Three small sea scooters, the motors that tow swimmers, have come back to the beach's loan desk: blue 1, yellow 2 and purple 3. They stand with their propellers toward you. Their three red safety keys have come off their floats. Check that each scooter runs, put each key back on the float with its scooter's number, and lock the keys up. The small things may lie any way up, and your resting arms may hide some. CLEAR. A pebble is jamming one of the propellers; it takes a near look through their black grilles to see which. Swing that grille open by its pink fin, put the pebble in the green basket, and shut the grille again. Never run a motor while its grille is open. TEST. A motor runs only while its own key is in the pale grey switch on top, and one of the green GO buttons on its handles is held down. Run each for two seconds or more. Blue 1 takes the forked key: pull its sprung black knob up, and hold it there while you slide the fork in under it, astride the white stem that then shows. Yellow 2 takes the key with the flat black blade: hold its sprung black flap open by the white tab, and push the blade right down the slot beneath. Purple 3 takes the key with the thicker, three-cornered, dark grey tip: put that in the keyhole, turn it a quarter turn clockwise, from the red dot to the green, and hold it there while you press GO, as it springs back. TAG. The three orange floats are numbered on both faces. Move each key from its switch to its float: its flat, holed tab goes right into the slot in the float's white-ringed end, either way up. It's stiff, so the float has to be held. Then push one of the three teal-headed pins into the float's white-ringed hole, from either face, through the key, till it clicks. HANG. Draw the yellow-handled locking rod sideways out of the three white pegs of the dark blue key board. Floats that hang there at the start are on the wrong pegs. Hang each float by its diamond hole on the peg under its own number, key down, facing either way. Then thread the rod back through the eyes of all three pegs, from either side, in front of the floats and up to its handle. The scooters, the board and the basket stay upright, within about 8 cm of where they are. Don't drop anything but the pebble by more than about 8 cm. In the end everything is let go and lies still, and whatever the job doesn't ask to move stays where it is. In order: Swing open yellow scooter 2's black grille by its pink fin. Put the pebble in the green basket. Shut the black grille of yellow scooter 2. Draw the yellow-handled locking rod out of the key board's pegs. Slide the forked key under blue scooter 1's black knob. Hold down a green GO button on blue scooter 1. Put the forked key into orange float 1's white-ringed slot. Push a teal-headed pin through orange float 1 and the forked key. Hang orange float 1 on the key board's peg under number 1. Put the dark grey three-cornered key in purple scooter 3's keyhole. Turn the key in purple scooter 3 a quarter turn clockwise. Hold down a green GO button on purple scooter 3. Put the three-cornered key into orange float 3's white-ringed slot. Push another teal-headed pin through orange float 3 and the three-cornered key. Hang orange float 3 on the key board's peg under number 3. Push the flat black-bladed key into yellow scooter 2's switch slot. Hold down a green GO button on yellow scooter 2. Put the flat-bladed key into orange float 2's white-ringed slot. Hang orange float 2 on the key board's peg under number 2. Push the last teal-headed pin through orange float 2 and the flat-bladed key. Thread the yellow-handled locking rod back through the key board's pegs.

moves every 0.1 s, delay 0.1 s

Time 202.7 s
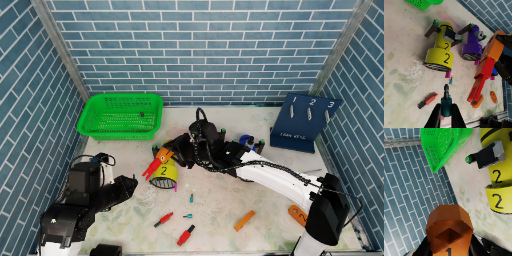C551 R478660351423552537540585465040 L453662323539569561583446509012

R507517470482483491490 L515511484509526508490
R506520470481483491490 L515511485509526508490
R505523472481483492490 L515511486511526507490
R504527472480482492490 L516510487511526507490
R504530472479482492490 L516510488512526506490
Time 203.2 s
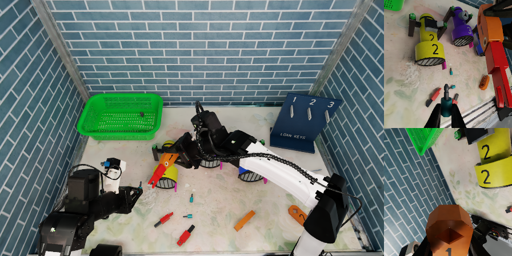C551 R481657343421560515551577460040 L457664318549566557586455477012

R504527472478482493490 L516509489512527505490
R503524472478483494490 L516510490513527505490
R503522472477483495490 L516510491513527504490
R503522473477484496490 L517511492513527503490
R503523473476484497490 L517511494514527502490
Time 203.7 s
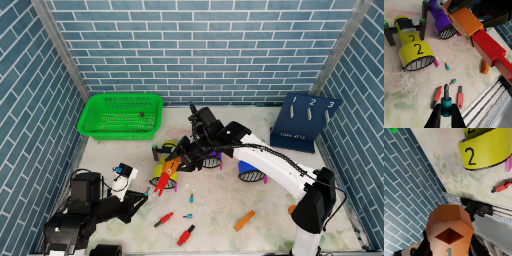C551 R481661338424564490561566456040 L461667315560563550578467447012

R503524474475485498490 L517513496513527502490
R502523475475485499490 L517514499514527501490
R500523477475486499490 L518511502512524500490
R500521479476488499490 L517508503511521498490
R500518482478490500490 L515504503509516498490
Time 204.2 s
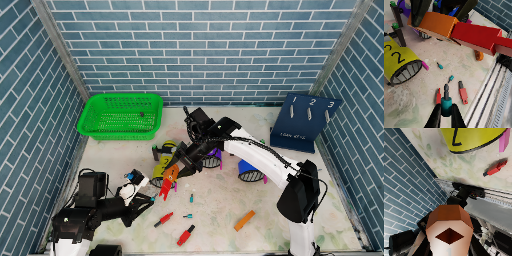C551 R481665333427560466568556453040 L465672314570560539561478424012

R501516483480492500490 L514501503507512497490
R501515486482494500490 L513499503504508497490
R500515487482495500490 L513498504502505497490
R500516488482495499490 L512498505501504498490
R500515490483495499490 L510499505500502498490
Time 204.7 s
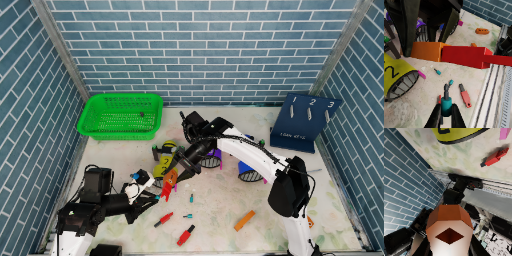C551 R480669331429554454571552452040 L469672315575557535551484416012

R501513491485496499490 L506500505
R502510491487497499490 L503501505
R502508492489498499490 L502501503
R502508492489499499490 L502502502
R501508493490499499490 L502502502
